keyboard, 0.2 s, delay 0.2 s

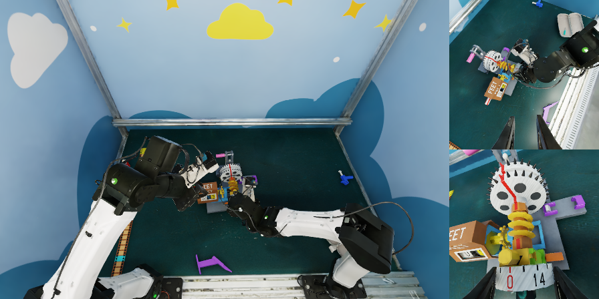R 63 805 402, -25 62 74, 95 31 6, 64. L -55 554 305, 56 76 34, 51 1 -86, 24. Camera 906, 1 78 63, 100 -2 0

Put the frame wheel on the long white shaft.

R> x40 L> x1
